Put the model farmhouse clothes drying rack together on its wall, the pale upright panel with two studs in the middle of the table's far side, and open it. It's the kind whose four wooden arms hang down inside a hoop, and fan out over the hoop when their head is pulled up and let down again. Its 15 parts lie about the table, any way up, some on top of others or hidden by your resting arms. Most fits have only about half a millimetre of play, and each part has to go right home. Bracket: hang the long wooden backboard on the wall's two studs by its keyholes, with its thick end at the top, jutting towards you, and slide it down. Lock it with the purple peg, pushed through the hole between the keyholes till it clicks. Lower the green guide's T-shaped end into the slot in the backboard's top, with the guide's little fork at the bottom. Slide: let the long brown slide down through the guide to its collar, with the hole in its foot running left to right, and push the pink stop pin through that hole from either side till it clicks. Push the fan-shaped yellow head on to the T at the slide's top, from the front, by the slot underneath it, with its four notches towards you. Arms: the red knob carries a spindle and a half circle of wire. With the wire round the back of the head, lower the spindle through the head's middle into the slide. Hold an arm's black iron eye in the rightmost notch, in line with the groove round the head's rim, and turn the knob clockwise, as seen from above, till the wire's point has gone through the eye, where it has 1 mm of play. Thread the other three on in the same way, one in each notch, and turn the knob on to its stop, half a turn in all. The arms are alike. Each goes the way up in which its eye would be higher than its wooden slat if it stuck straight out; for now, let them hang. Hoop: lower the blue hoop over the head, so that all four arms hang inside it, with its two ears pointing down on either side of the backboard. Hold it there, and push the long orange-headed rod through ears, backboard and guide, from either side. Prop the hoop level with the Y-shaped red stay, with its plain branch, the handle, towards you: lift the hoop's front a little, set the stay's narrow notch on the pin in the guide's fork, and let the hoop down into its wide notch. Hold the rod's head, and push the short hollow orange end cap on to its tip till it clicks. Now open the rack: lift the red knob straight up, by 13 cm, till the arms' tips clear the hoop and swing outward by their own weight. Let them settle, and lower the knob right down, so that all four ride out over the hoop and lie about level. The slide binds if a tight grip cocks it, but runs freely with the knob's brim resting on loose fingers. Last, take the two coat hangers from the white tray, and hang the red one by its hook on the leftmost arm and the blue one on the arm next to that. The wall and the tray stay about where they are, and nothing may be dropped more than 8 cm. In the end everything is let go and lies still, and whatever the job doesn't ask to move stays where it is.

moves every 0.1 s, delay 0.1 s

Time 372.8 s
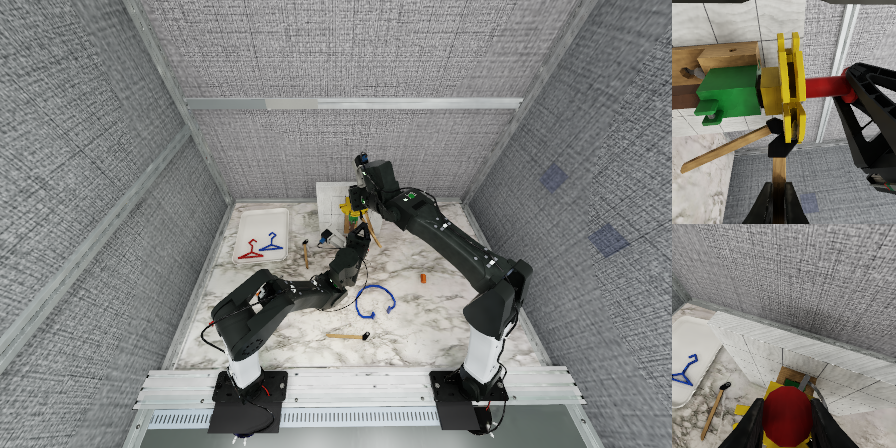C550 R513617390471551581594498535033 L521634368533492594504401490010

R500501500501500500518 L500500499500500500518
R500501500501500500518 L500500499500500500518
R500501500500500500516 L500500499500500500511
hold
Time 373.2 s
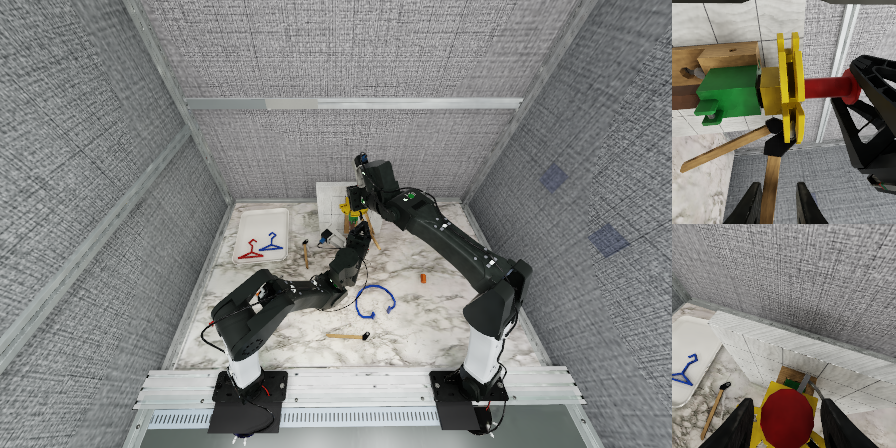C550 R513617389471551581594497535049 L521634368533492594504401490027

hold
hold
hold
hold
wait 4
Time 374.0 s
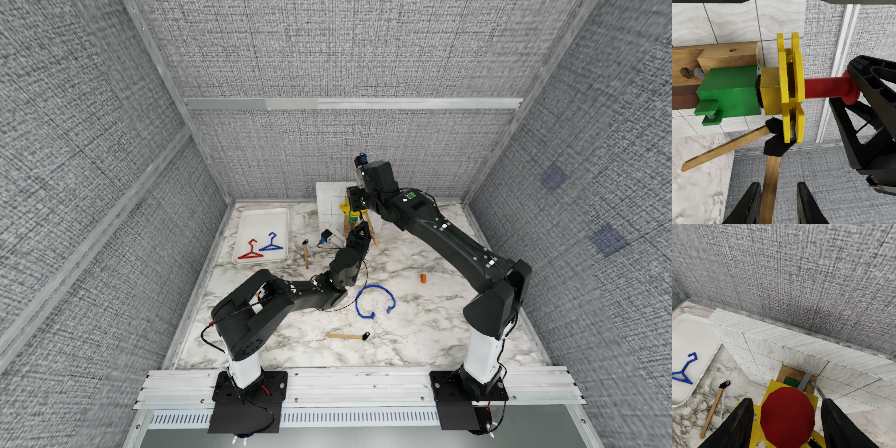C550 R513617389471551581593497535050 L521634368533492594504401490027

R500498501
R500498501
R503494492 L500504500501500499529
R506491484500500500500 L500508499502500497529
R508486480 L499517498502500498515
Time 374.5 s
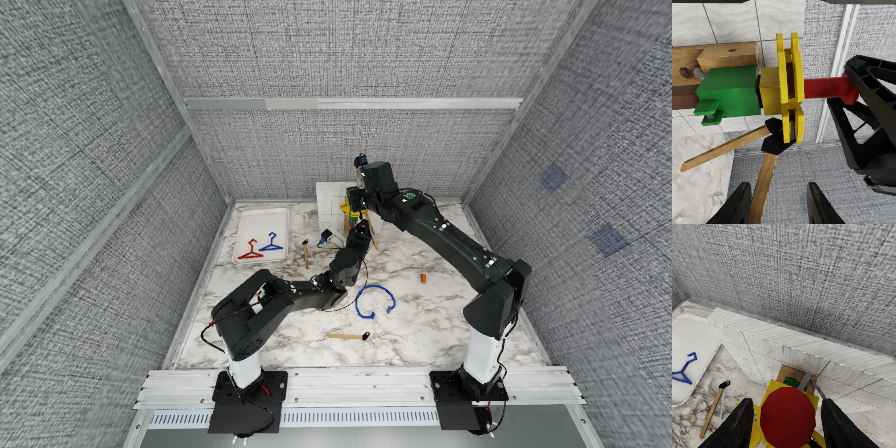C550 R514619389472553580593497535050 L522634368533490594502401489056

R508477479 L497527496
R506477484 L495531488499500501500
R505486489 L494529480499500503500
R504495493 L490533477496502512500
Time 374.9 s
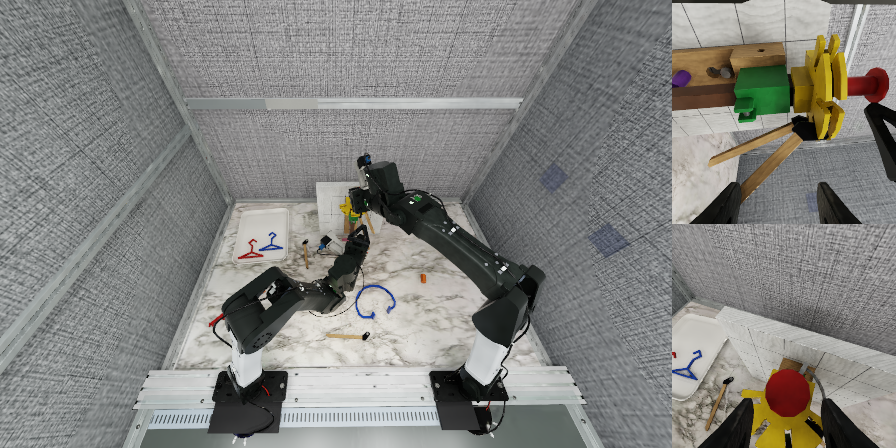C550 R515614385470550581593498536050 L520644366533493594505401491056

R503499494 L487539478493505521500
R503498494 L471543489488506534500
R503497495 L459541498485507542500
R502495496 L446538508484507547500
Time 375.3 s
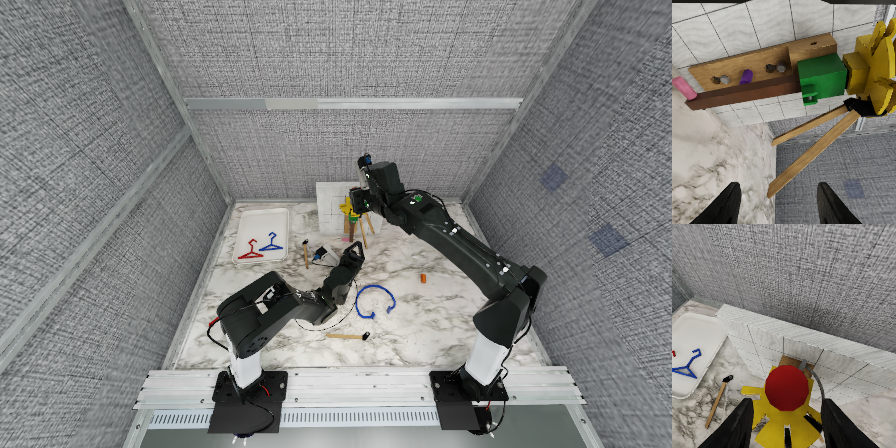C550 R515615384471551581593497535050 L514656361536509593526403499056

R502494497 L441545509482507551500
R501495498 L441554507479508555500
R500496500 L442556505477509556500
L443549507478509556500
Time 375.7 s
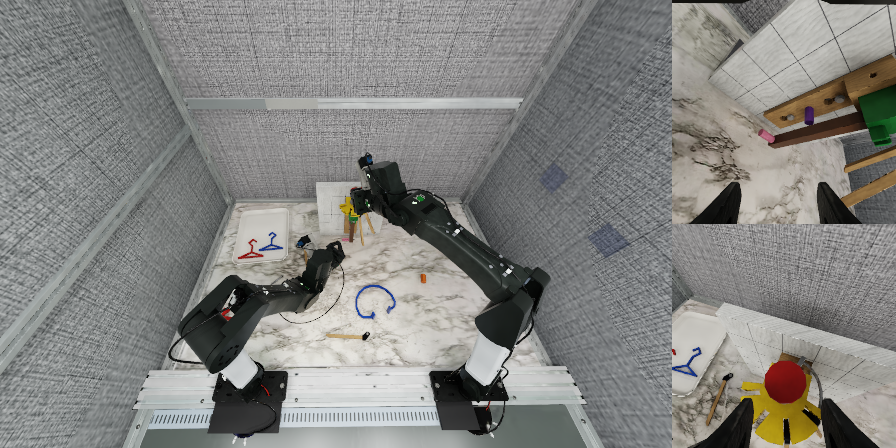C550 R516613383471551581594497535050 L492668367524543587571431515056

L442539510479509554500
L446536511480508550475
L447539512480506547475
L457536507483504537487
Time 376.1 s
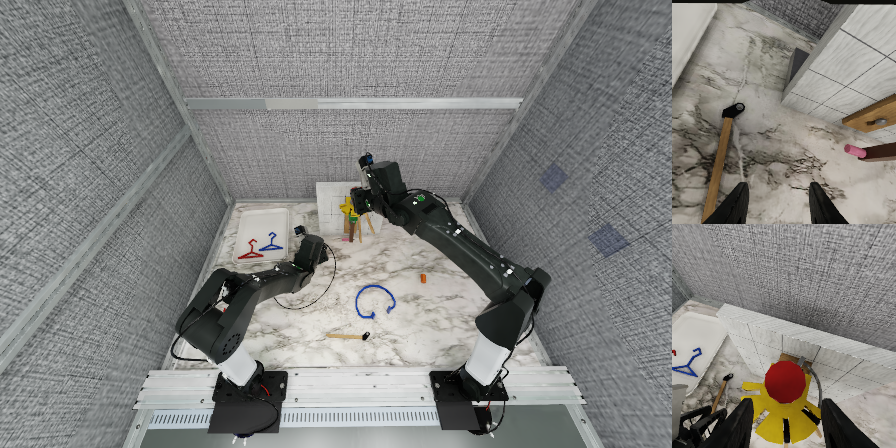C550 R516613383471551581594497535050 L476677374503563577595473518032

L467527505487503528500
L479514502492502517500
L488505502496501511500
L492501501498500507500
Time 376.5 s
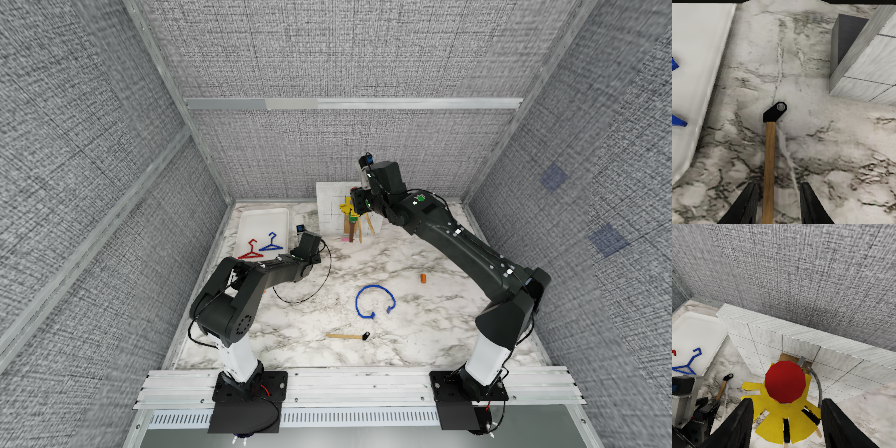C550 R516613383471551581594497535050 L470683375493570571598493517032

L493501501499499505500
L494501501499499504500
L495500501500499503500
R500502501 L496501501
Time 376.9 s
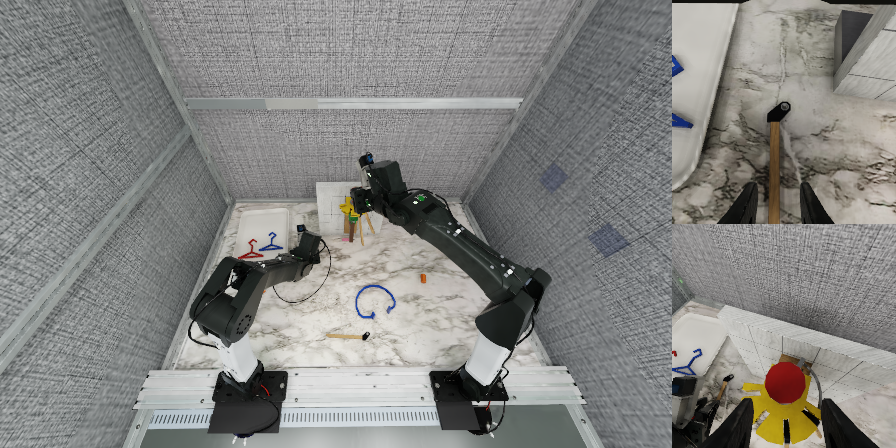C550 R516613383471551581594497535050 L469683375491571570599497516032

R499502500 L497501501
R499502500 L498501501
R499502501
R500502501
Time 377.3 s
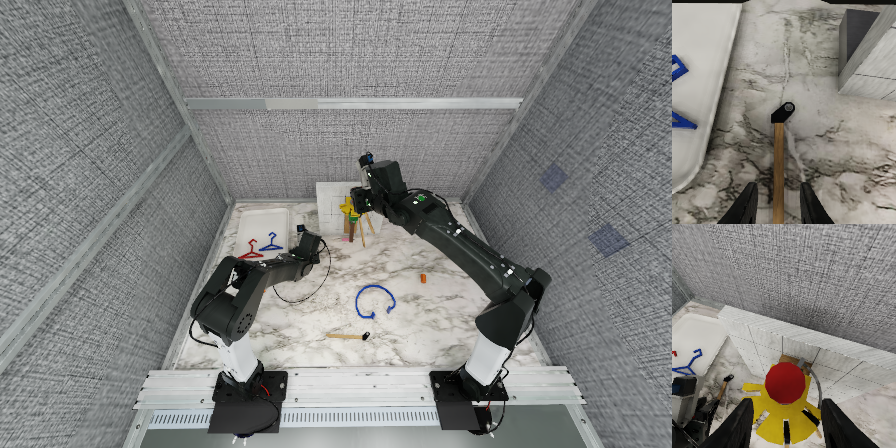C550 R516613383471551581594497535050 L468684375489570570599499517032

R499502500
R500502500
R500502501
R500502500
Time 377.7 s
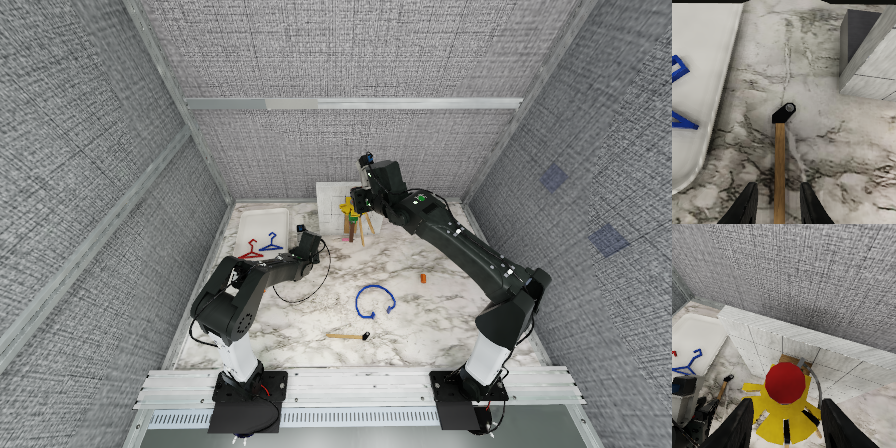C550 R516613383471551581594497535050 L468684375489570570599499517032

hold
hold
hold
L500505508
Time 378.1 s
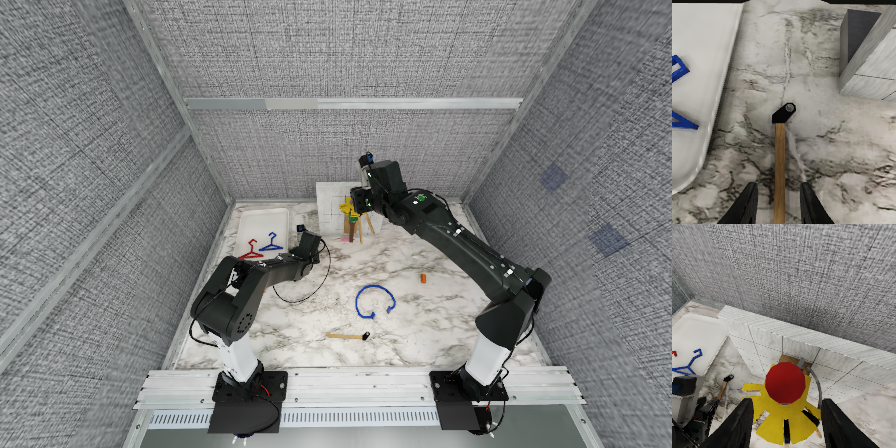C550 R516613383471551581594497535050 L468684375489570570599499517032

L500510516
L498516520
L498518519
R500502500 L500513514
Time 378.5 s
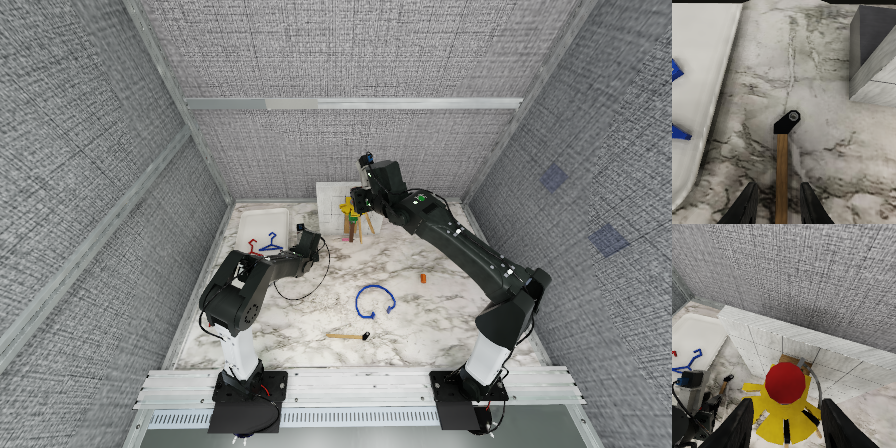C550 R515613383471551581594497535050 L467688379487571569598500518032

L503507511
L506502510502502498500
L506501509502502498500
L505502507
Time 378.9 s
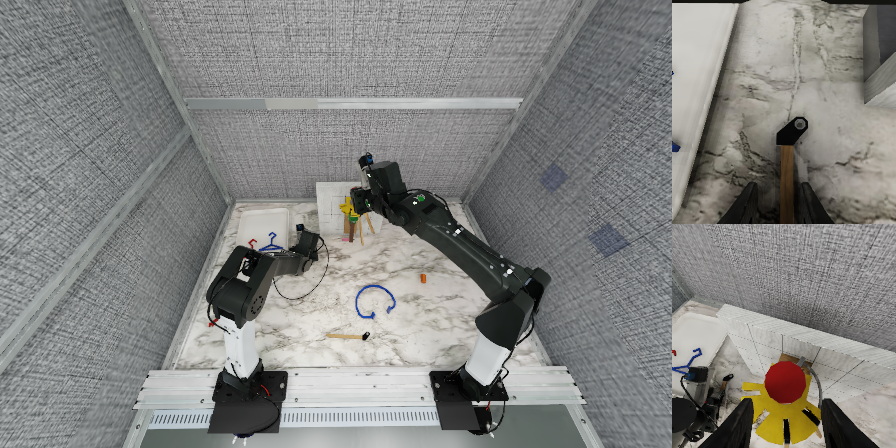C550 R515613383471551581594497535050 L466691382487571569598500519032

L503504505
L503504504
L504503504
L505501504
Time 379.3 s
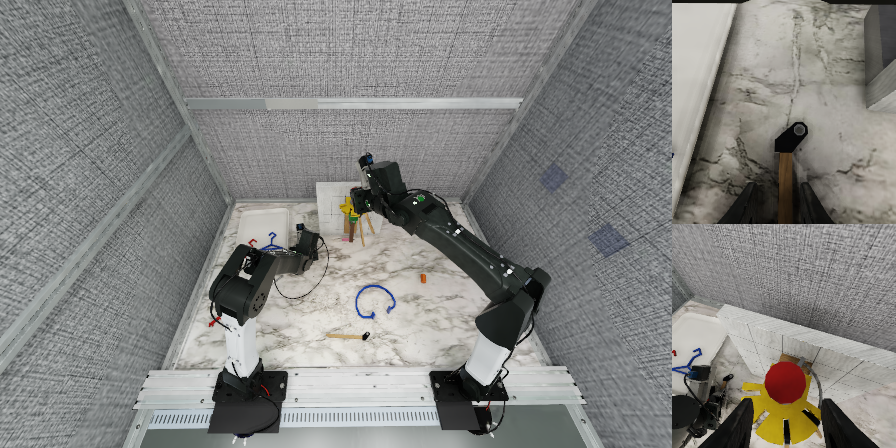C550 R515613383471551581594497535050 L465692383486571569598500519032

L505500503
L504500503
L504500502
L504500502
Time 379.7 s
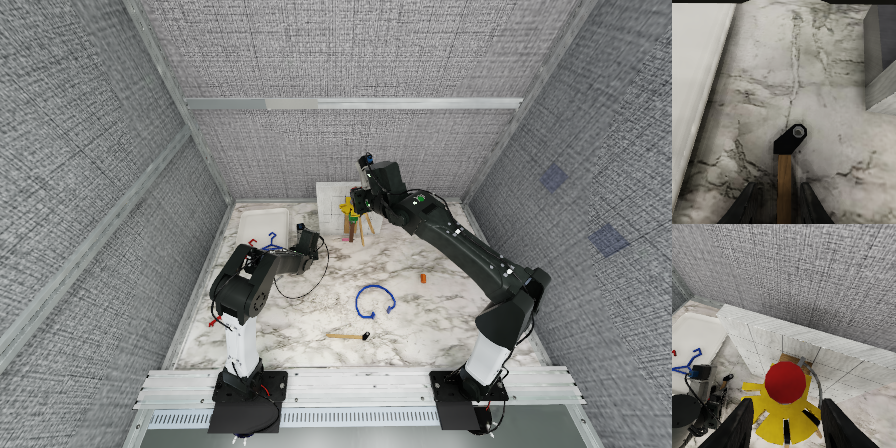C550 R515613383471551581594497535050 L466692383487571569598500518032

L504501501
L503501501
hold
hold
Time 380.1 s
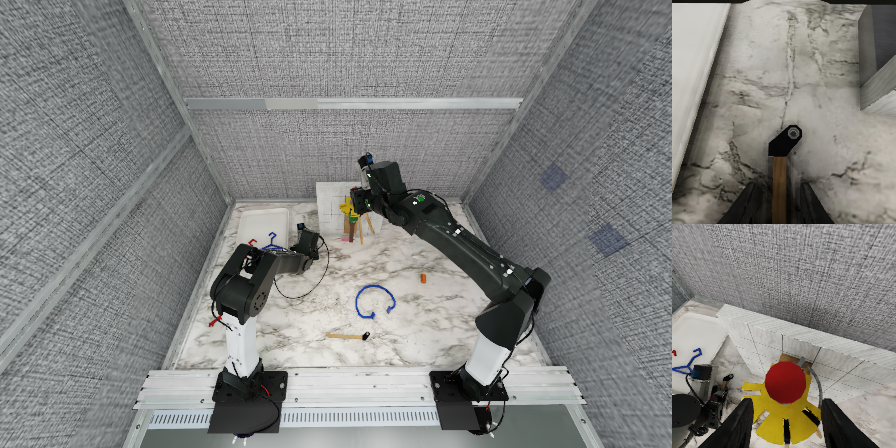C550 R515613383471551581594497535050 L467692384489571570598499517032

L500500500499500500468
L500500499499500500468
L500500499499500500489
L499501498499500501492
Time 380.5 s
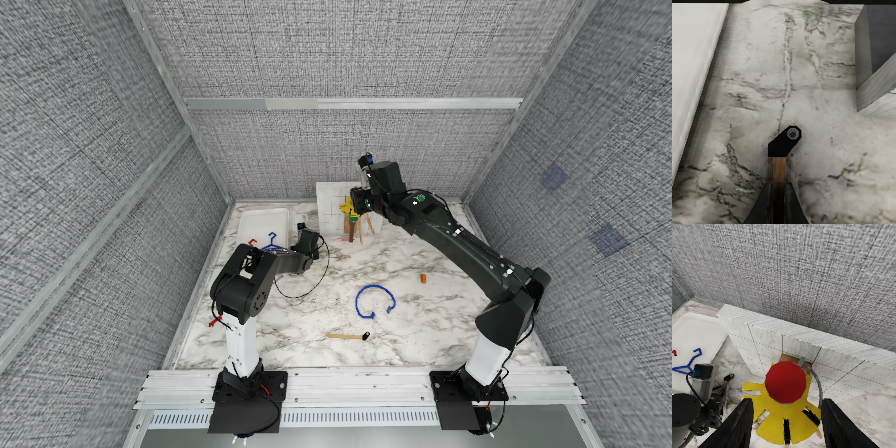C550 R515613383471551581594497535050 L467692384489570570599498517009

L499501498499500501492
L499501498499500501492
hold
hold
